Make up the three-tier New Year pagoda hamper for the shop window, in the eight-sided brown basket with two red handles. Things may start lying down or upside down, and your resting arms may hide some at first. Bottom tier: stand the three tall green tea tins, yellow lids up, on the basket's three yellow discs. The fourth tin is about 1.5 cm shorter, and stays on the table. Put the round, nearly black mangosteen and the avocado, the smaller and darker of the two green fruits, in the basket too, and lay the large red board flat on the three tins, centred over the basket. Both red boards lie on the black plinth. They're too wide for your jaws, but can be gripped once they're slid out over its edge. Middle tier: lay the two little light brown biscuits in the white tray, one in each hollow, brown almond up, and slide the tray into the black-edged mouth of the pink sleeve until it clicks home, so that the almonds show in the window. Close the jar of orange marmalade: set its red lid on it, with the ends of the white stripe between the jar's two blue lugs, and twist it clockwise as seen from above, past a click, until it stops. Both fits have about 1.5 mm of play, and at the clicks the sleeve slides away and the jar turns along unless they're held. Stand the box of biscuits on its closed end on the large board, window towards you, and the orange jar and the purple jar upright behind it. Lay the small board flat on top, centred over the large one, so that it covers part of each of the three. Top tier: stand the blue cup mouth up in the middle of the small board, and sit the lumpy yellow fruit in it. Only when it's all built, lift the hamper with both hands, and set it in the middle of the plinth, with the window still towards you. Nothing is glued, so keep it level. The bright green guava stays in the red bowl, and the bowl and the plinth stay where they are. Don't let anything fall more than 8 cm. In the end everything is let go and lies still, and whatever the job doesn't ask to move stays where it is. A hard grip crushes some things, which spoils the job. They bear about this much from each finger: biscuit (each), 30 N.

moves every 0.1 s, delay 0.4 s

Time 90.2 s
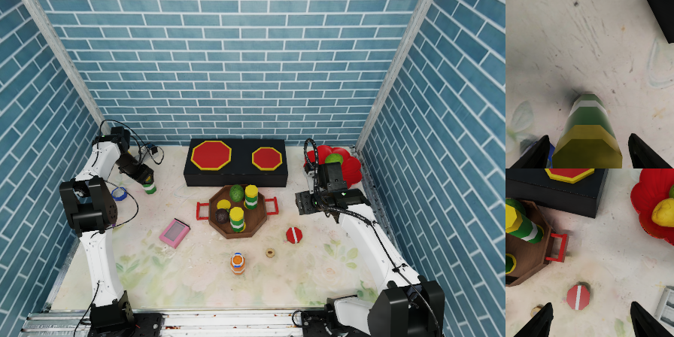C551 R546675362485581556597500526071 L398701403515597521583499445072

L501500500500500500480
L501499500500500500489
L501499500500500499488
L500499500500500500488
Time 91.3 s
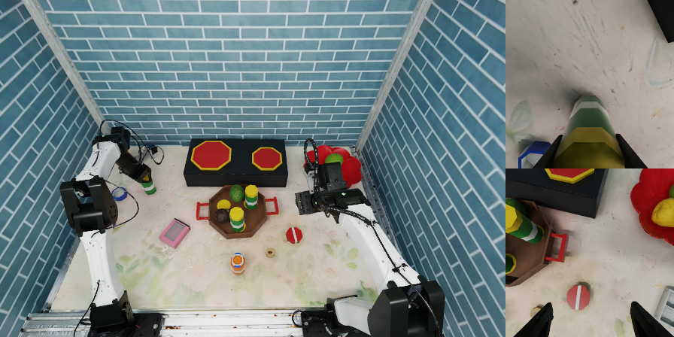C551 R546675362485581556597500526071 L398700403516597519583498445046

L500491502
L500491502
L500491502
L500491502
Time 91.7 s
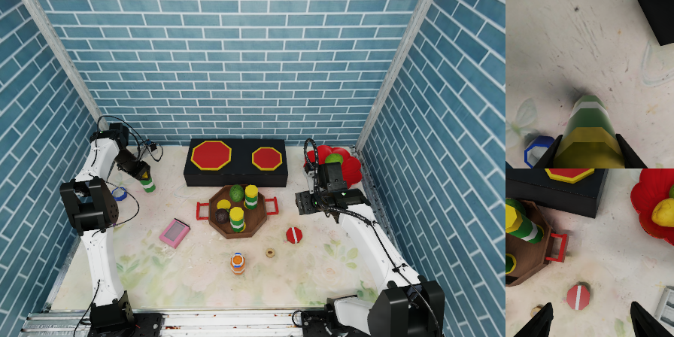C551 R546675362485581556597500526071 L398697403516597520583498445046

L500491502
L500491503
L500492502
L500494502
L500496500
L500497500
L500497500
L500497500
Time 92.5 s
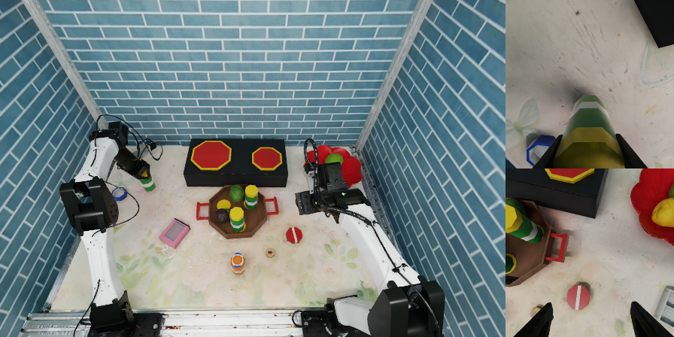C551 R546675362485581556597500526071 L398696404516597521583498445046

L500497500
L500497500
L500497500
L500497500
L500497500
L500497500
L500497500
L500497500
L500497500
L500497500
L500497500
L500498500
L500485497499500501490
L499473493497499501490
L508455492499496502490
L516452489499493503490
L537471486498491502490
L555480487499491501490
L568490485500491501490
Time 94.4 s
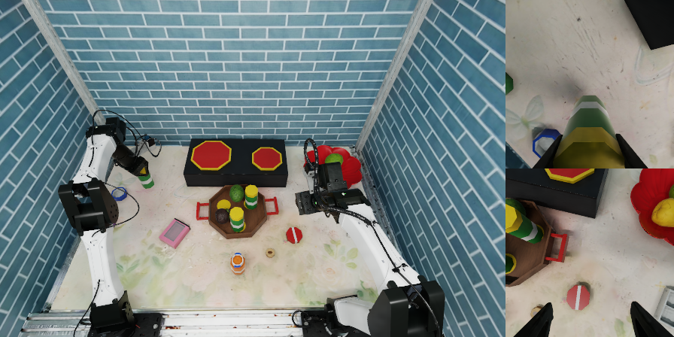C551 R546675362485581556597500526071 L398688404516596524584500445046

L571493486502491501490
L568499485501490501490
L565503485501489501490
L565508489501488501490
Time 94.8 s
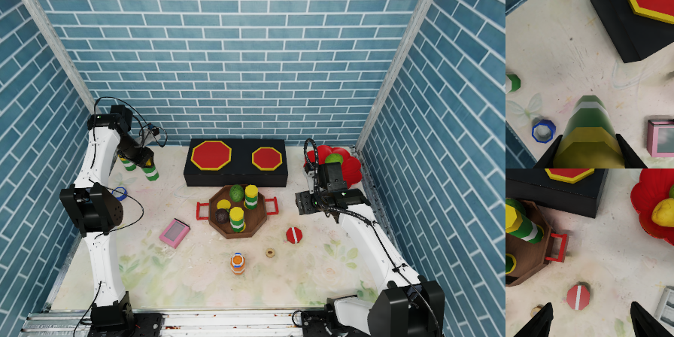C551 R546675362485581556597500526071 L411675401514596526586501449046

L567512491501488501490
L569516491501489501490
L569520489500490502490
L565531492501491502490
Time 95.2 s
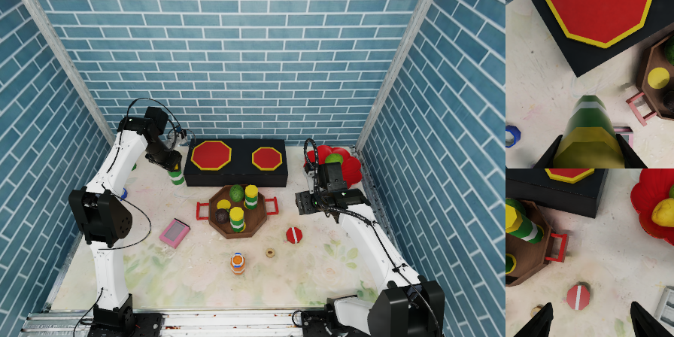C551 R546675362485581556597500526071 L437672393514596526587500451046

L561542496501492502490
L543551502500494502490
L526558503498496502490
L507555502496496504490
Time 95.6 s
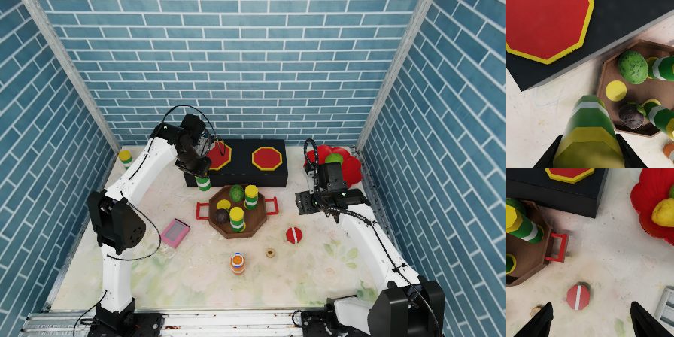C551 R546675362485581556597500526071 L463672386516595527589498454046

L496548502495496506490
L496534504497497505490
L497527506498498504490
L497526506498498504490
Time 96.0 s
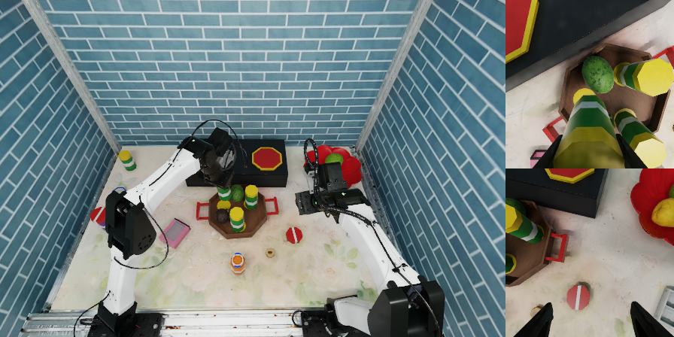C551 R546675362485581556597500526071 L479679381518595527588497453046

L497525505498498504490
L496525505498498505490
L496525505498498505490
L496523504498498504490
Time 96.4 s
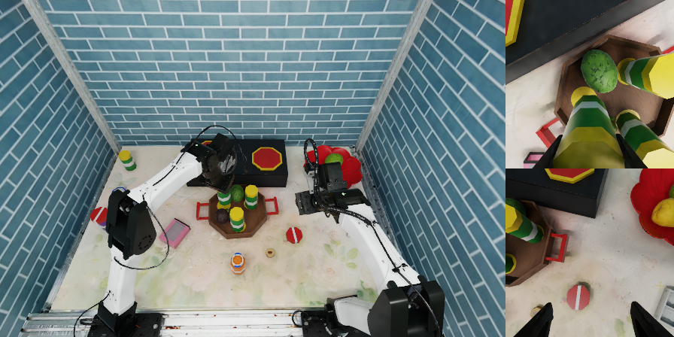C551 R546675362485581556597500526071 L479685381516596524589496455046

L496516503499498503490
L497506502
L498498503
L499497502
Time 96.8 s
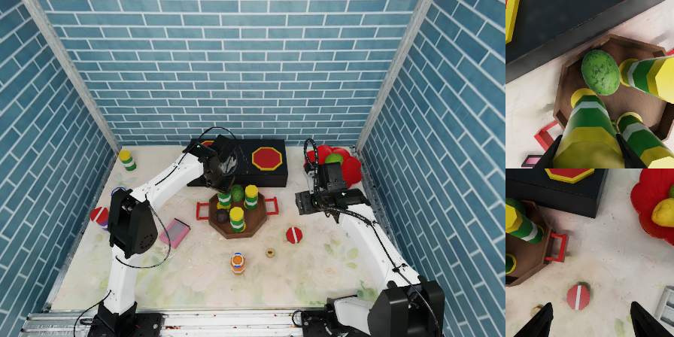C551 R546675362485581556597500526071 L479688381515596523589497455046

L499497501
L499498500
L499498499
L499498499
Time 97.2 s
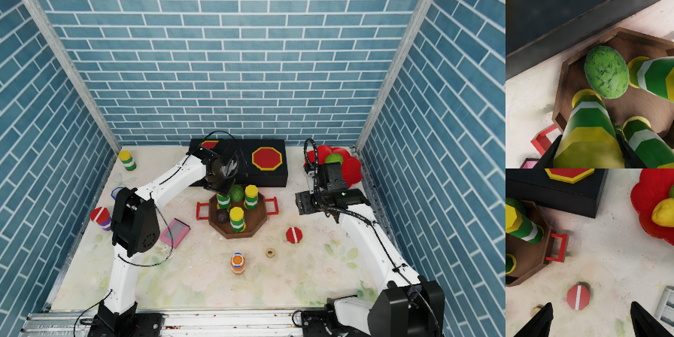C551 R546675362485581556597500526071 L478692382513597523590499457046

L499498499
L499498499
L499498499
L500497500
L500497500
L501497500
L501497500
L501497500
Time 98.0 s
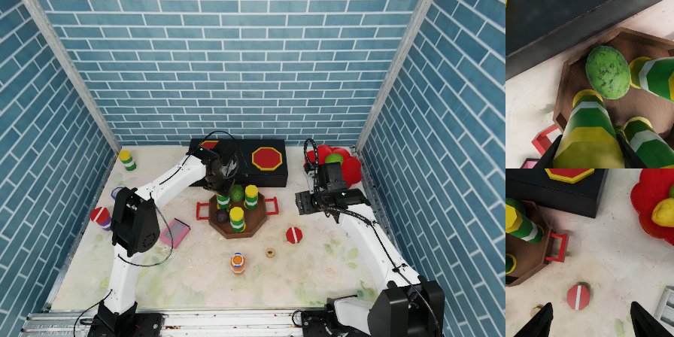C551 R546675362485581556597500526071 L478692382512597523590499457046

L501497500
L501497500
L500501502
L500506504502501499490
L499510503
L499512501501500500490
L500507501
L502501502
L501500502
hold
L500498501
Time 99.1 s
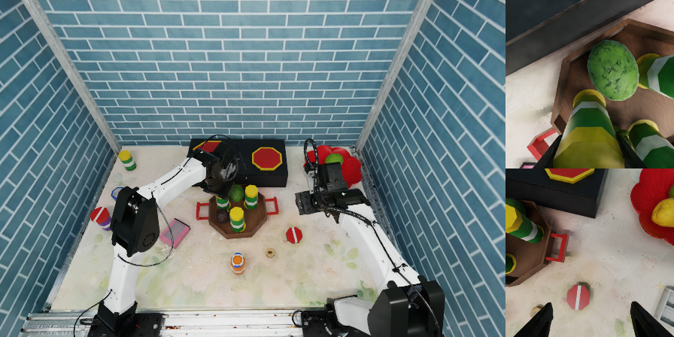C551 R546675362485581556597500526071 L477696382511597522590499457046

L500498501
L501498501
L500498501
L500498501
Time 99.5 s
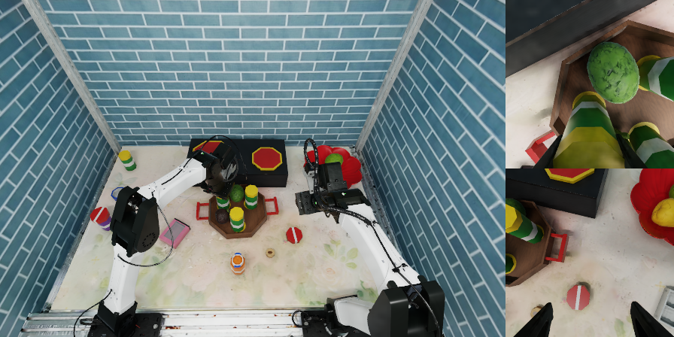C551 R546675362485581556597500526071 L477697382512597523590499457046

hold
hold
hold
hold
hold
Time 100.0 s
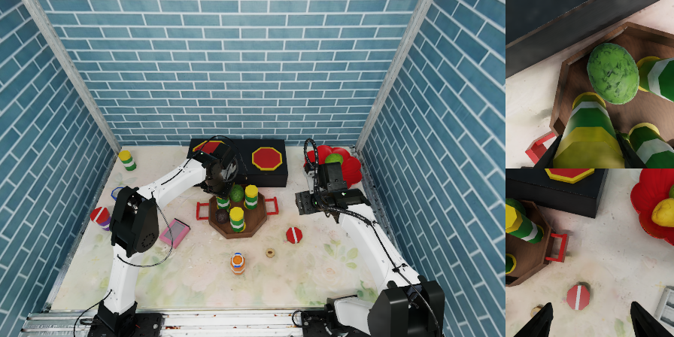C551 R546675362485581556597500526071 L477697382512596523590499457046

hold
L500500499500501500528
L500500500500501500528
L500500499499501500519
L500503499
